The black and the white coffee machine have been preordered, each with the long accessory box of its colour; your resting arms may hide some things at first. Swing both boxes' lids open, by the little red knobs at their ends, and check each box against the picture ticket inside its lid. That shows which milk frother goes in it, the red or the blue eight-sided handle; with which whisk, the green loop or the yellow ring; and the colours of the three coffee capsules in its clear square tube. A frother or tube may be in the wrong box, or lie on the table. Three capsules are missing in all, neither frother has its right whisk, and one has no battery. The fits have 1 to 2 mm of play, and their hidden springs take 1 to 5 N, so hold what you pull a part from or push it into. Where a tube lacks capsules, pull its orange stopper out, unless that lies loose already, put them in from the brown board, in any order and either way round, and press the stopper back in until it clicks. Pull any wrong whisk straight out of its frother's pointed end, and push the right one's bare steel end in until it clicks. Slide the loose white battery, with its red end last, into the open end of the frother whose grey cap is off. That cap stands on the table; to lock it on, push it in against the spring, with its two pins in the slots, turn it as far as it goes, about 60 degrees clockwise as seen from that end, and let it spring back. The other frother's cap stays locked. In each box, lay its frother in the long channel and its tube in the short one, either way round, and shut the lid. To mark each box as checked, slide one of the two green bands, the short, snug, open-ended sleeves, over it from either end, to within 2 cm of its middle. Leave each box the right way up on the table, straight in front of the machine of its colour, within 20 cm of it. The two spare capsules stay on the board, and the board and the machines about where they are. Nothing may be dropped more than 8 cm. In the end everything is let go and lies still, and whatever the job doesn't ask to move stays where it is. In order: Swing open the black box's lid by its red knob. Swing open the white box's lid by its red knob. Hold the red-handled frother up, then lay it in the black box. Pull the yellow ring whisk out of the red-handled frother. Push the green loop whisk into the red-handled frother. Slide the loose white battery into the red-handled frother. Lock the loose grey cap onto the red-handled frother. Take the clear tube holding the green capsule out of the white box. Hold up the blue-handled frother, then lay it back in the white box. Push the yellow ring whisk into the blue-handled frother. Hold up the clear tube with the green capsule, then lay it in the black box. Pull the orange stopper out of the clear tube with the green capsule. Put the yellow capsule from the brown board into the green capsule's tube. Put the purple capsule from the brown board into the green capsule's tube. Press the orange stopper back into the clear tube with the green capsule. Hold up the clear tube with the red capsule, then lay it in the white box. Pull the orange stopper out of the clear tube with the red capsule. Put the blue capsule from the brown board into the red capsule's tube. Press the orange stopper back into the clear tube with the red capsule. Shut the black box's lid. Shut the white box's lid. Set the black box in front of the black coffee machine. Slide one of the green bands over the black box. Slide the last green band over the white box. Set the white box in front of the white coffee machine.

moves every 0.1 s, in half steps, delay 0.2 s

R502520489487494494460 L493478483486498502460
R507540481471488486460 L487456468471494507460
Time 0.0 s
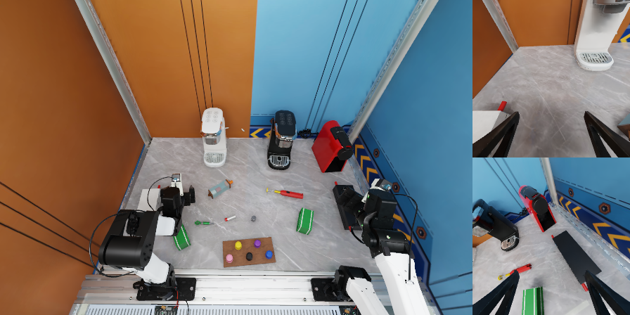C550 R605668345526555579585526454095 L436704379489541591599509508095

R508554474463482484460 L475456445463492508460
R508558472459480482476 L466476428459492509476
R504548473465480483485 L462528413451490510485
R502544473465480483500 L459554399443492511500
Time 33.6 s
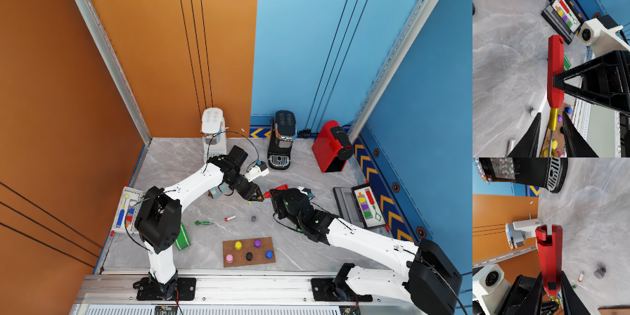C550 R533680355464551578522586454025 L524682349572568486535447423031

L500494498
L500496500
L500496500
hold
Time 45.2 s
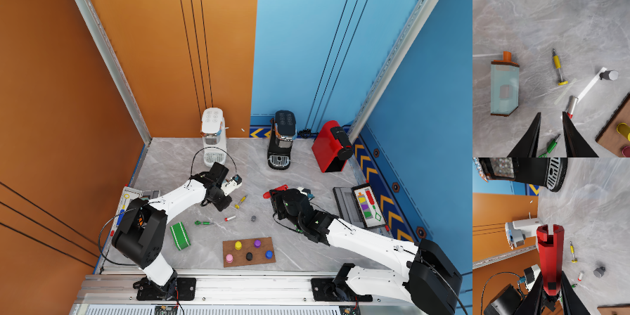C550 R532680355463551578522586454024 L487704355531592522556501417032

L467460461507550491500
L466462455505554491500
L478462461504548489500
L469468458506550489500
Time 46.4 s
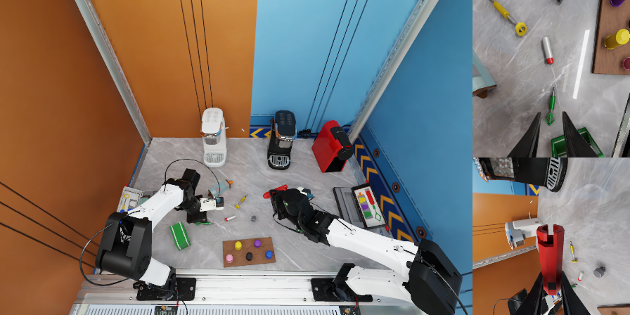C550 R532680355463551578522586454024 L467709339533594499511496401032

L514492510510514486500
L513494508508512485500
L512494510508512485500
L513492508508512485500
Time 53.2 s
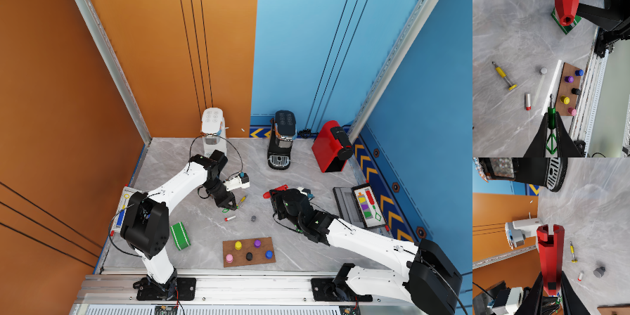C550 R532680355463551578522586454024 L503686342555580478532455417011

L560470511486490488490
L553474514492494489490
L547476513496498490490
L540476512498500490490
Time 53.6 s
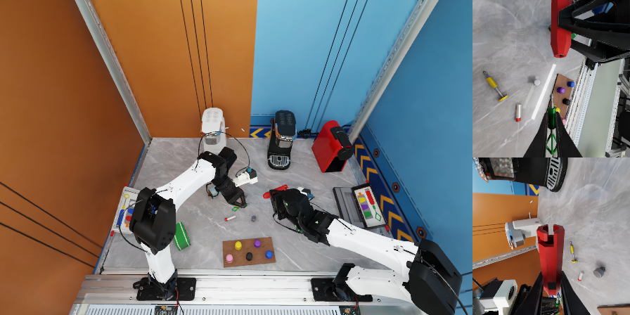C550 R532680355463551578522586454024 L509684343558578475536449422011

L534476509500500490490
L530478509500500490490
L532480509500500490490
L536480510500502490490
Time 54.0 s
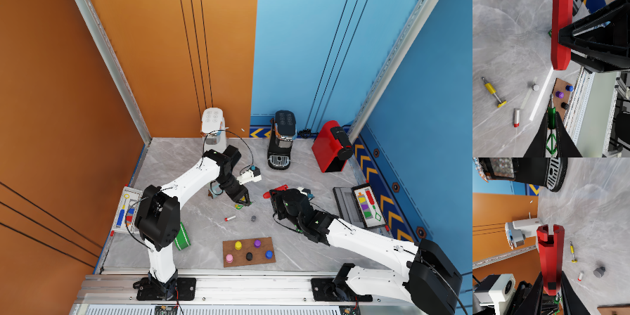C550 R532680355463551578522586454024 L512684344558578475537448423011

L538480512500502490490
L534480509502502489490
L525478506502502489490
L521478505502502489490
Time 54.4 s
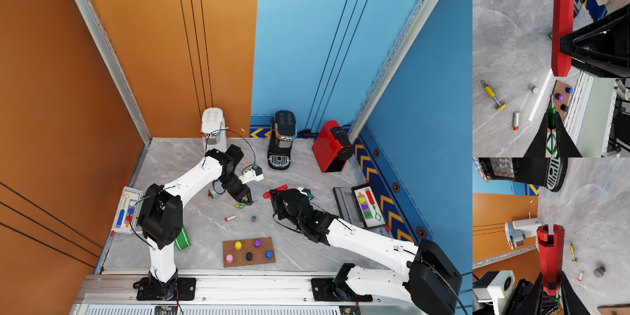C550 R532680355463551578522586454024 L514684345558578475537448423011

L521478505502502489490
L521478505502502489490
L521478505502502489490
L519482505503502491490
L512490502501502494490
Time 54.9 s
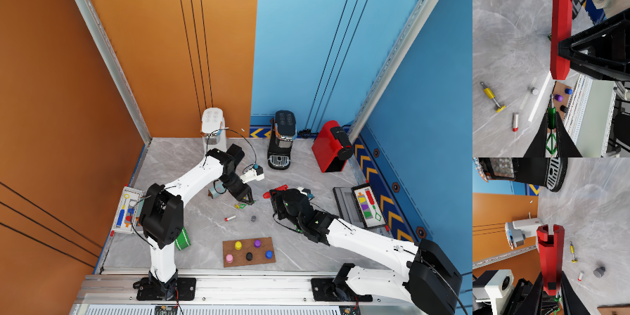C550 R532680355463551578522586454024 L516682345560576475535447423011

L506498501
hold
hold
hold
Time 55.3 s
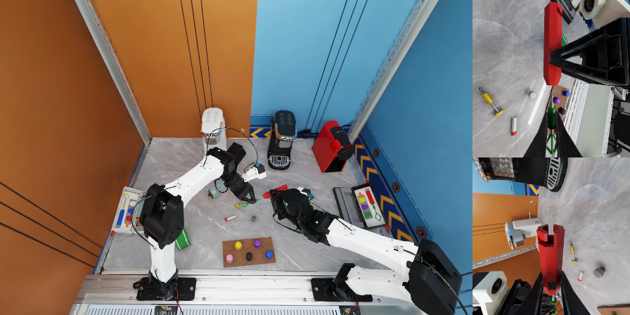C550 R532680355463551578522586454024 L517681345561575474534446423011

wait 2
L502496502
L507494503498502500490
L509494505
L508498501
L503502493
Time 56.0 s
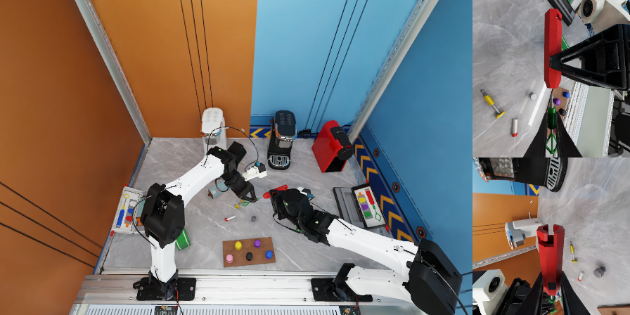C550 R532680355463551578522586454024 L519680348562575476533447422011

L503502491
L501500492
L499502494
L497500494
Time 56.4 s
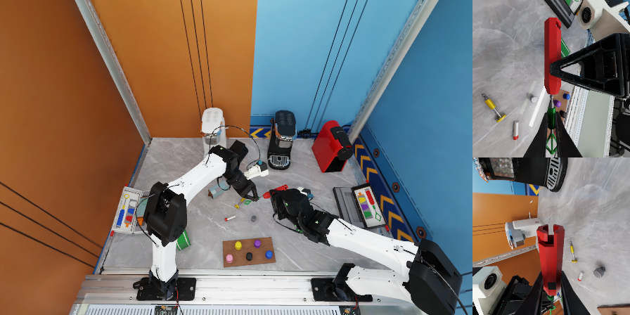C550 R532680355463551578522586454024 L520680347562575475532447422011

L497502494
L497500494
L497502494
L497502494
L497502494
L497502496
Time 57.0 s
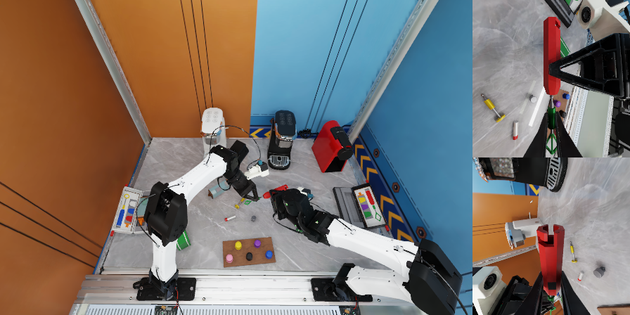C550 R532680355463551578522586454024 L519680347561575474533446422011

hold
hold
hold
hold
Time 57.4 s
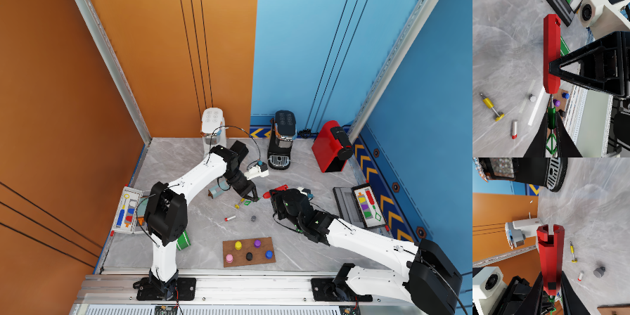C550 R532680355463551578522586454024 L519681347561575474533446423011

L504500499
L508500501
L511500502
L513500506
L515498508
L518498509
L518500509
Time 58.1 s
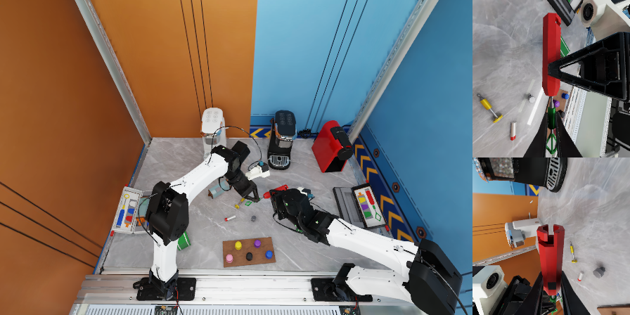C550 R533680355463551578522586454024 L521681347561575473533445423011

L518500509500502500490
L518500509
L517500507
R498498500 L513502504
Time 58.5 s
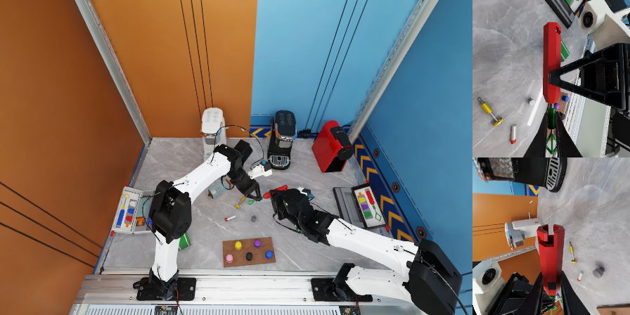C550 R533680355464551578522586454024 L523681348560575472533445424011

R496496501 L509500503
R496496499 L509500503
R496498501 L509500503
R498498500 L509500505
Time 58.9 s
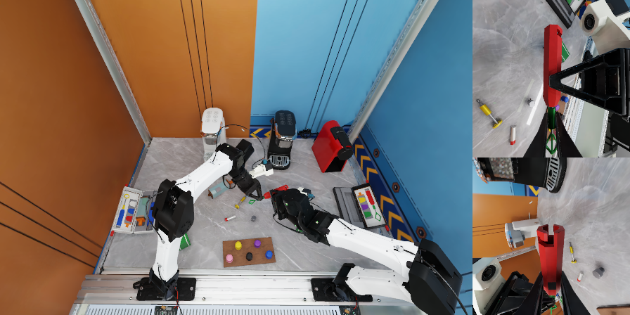C550 R533680355464551578522586454024 L524681348560575472534444424011

L509500505
L507500503
hold
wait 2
L500502500500502500525
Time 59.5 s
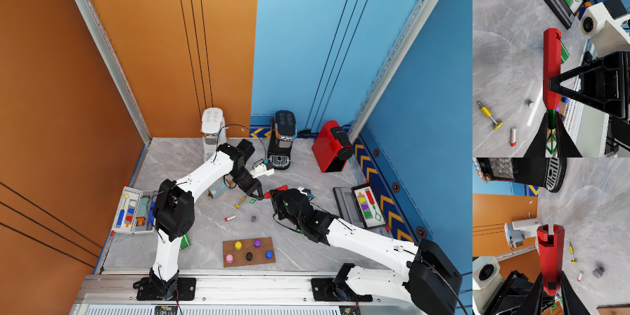C550 R533680355463551578522586454024 L524681349560575472533445423011

L500502498500502500525
L500502500500500500520
L496498503
R502504500 L495496505
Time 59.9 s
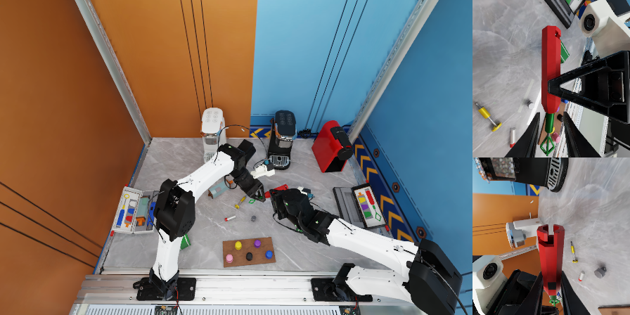C550 R532680355463550578521587455024 L525682348560575471532445423035

R502504500 L495496505
R502504498 L494496503
R502504498 L496498501
R502504500 L479476507
R504504499 L462456514
R502504500 L443438521
L434430519504500499500
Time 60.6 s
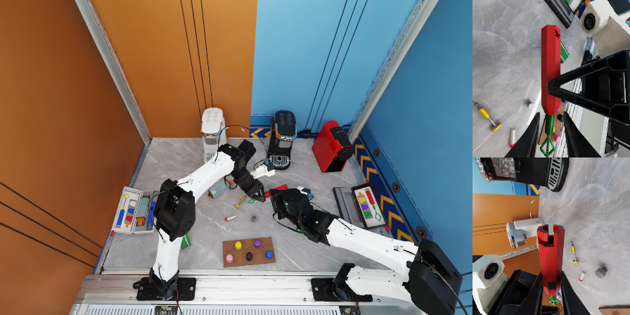C550 R532680355463550578521587455024 L524680349560575472533445423035

R502504500507486493490 L429472497514502496500
R502504500516474487490 L428508481525500494500
R500504500524462484490 L443522475527502492500
R496498501530454483490 L471508495533502491500
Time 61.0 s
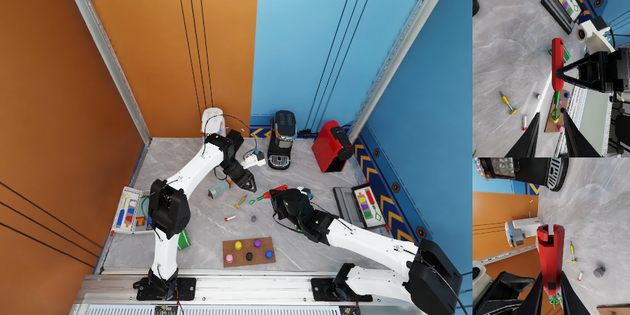C550 R533681355461551577526586456024 L513676351562575476534447422035

R488488500534450484490 L491502518533500491500
R486482498538446484490 L490514516527500494500
R483482497538446484490 L485518510526498496500
R483480497538444484490 L482516511526496496500
